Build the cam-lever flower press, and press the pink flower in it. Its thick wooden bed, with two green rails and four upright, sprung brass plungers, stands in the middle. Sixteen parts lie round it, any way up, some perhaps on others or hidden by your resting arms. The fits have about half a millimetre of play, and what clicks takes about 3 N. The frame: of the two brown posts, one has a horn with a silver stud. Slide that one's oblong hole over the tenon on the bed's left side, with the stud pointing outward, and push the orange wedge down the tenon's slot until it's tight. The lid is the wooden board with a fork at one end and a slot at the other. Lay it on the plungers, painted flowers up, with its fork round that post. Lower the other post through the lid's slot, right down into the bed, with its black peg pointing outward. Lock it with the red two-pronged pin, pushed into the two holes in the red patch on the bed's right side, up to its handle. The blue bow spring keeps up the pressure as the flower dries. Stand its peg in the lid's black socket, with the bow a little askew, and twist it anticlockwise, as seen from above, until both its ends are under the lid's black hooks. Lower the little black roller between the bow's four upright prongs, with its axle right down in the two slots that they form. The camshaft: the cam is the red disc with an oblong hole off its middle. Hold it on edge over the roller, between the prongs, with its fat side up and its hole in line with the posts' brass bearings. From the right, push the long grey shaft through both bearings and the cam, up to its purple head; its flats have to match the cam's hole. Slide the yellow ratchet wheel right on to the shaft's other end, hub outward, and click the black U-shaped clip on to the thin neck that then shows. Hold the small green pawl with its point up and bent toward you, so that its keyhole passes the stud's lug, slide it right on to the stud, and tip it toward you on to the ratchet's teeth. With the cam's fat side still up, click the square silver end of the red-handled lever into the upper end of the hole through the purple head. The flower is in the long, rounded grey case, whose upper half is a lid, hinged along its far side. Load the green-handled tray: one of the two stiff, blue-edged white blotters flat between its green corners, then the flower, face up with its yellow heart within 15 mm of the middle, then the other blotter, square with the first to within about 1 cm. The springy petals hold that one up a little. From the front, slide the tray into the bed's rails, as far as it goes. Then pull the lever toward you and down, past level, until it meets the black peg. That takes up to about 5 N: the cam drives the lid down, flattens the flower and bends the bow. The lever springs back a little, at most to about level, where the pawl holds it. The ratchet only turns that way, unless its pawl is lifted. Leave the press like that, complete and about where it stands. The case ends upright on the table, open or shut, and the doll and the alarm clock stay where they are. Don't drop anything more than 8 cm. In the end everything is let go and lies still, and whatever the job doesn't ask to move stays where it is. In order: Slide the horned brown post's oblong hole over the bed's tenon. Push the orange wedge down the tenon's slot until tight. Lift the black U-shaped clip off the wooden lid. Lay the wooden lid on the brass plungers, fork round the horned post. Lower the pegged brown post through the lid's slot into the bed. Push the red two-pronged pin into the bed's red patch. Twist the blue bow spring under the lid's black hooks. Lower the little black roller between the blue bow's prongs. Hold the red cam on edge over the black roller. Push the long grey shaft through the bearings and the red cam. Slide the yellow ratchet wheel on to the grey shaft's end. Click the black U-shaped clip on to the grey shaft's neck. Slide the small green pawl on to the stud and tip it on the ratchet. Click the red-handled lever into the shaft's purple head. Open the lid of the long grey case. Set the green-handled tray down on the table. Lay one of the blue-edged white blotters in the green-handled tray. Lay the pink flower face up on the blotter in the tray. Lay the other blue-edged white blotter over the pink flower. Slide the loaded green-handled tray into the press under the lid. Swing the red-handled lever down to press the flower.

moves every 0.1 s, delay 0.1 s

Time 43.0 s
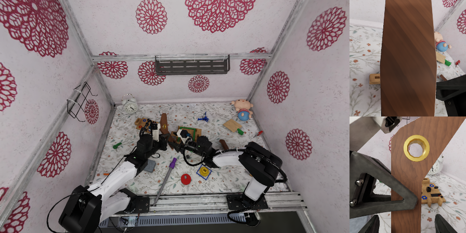C550 R493674355412504548547497588060 L490673361557529576579457457014

R513511493498500497500
R513513493497500497500
R510513494497499497500
R507512495497499497500
R505512496498499497500
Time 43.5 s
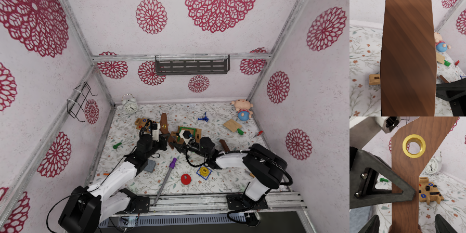C550 R496673354412504548548497588060 L490672361558529576579457456014

R505513496497500497500
R505514496497500497500
R505514496497500497500
R504511497498500497500
R502506499
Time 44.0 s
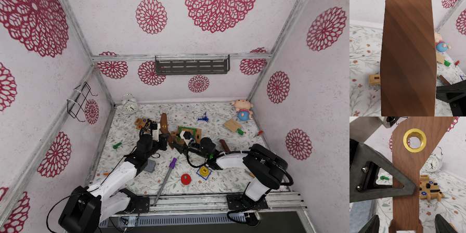C550 R496675353412506547547497588060 L490672361558529576579457456014

R501503500
R501503500
R501503500
hold
hold
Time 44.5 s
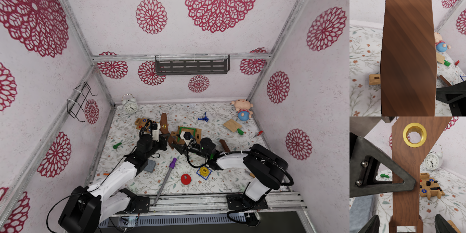C550 R497676353412507547547497588060 L490672361558529576579457456014

hold
hold
R509506503499502499500 L495504512502497503490
R517513505498505497500 L490507524503494507490
R526520507496507495500 L486512537505491511490
R530521507496508494500 L482511545507489513490
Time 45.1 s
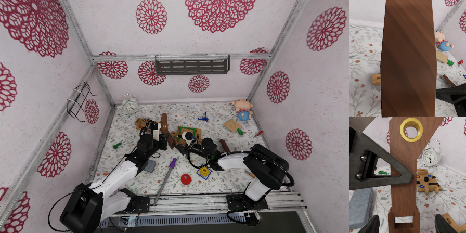C550 R501680354414511550550498587060 L488677365554534578583462459014

R529521507496508494500 L483502546510489512490
R530522506496509494500 L482496547512489512490
R531524505496509494500 L482496547512489512490
R533525504496510494500 L480499547511489513490
R534525503496510494500 L480505547510488514490
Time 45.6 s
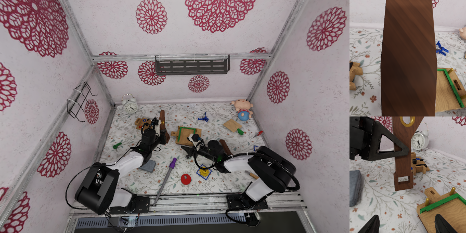C550 R514689355421522557559500581060 L482685380537537585593479469014

R533524502496510494500 L481509546509488515490
R531521502496509494500 L483509544509489514490
R526518501497508495500 L498505533508491511490
R522515501497506495500 L510499524508494507490
R517513500498505496500 L519494517507495504490
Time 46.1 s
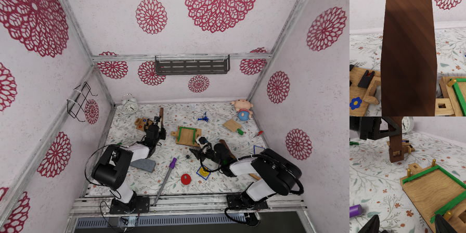C550 R526698355429531563567500575060 L478692392521539590598496479014

R512509501499504497500 L518493513506497502490
R507505501499503498500 L513497510504497501490
R503502501 L508501509503497501490
R502500502 L507504507502497501490
R501501502 L506503507502498500490
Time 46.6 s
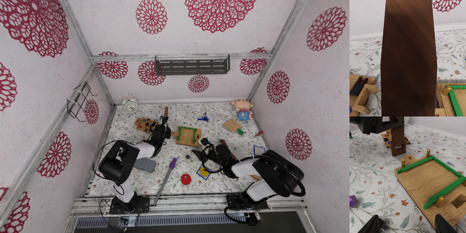C550 R529700355431533565568499573060 L484693393519537591598500480014

R501502502 L506502506502498499490
R501502502 L505501507503498499490
R501501502 L506503507503498499490
L506505506502498499490
L506504506
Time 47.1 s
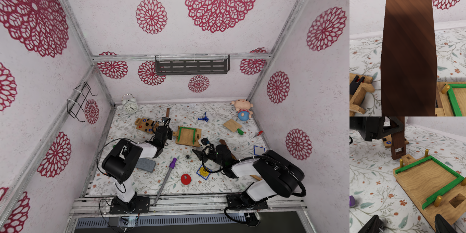C550 R529700355432533565569499572060 L487695393519536591598501480014

L503501506502498498490
L502499507502498498490
L501498507502498498490
L501499506
L501500506
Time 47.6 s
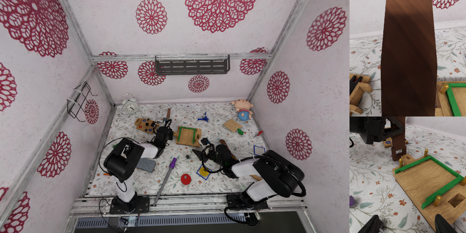C550 R530700355432533566569499572060 L487696393518535592598501480014

L501500506
L501500505
L501498504
L500498502
hold
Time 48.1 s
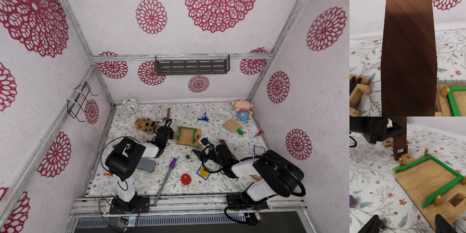C550 R530700355432534566569499572060 L488696394518534592598500481014

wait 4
L499502500
L498503500499501500490
L501505500
L504506498
L507507498
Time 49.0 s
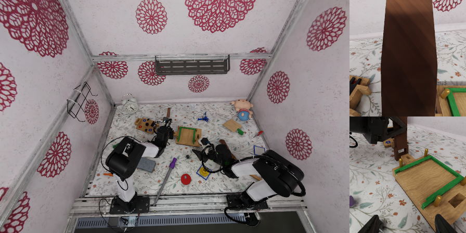C550 R529700355432534566569499572060 L488696394517534592598500481014

L506507498
L507506498
L506504498
L503501499
hold
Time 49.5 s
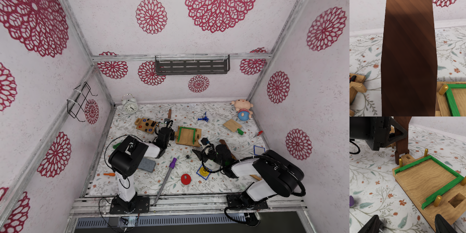C550 R529700355432534566569499572060 L489699394518535592598500480014

L502500499
L504500499
L506500498
L506500498
L506500498
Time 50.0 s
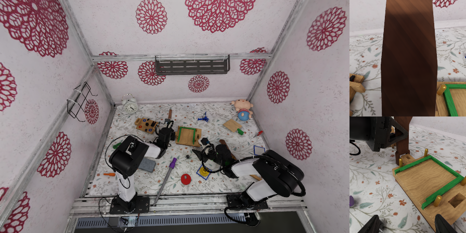C550 R529700355432534566569499572060 L491699394518535592598500480014

L506500499
L506500499
L507500499
L506501498
L506501498
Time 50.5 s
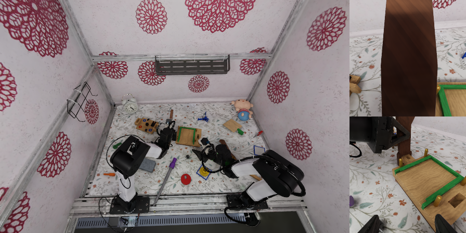C550 R529700355432534566569499572060 L493699393519534592598500480014

L504501499
L502501499
hold
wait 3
L501501500500500500526
L501501500500500500526
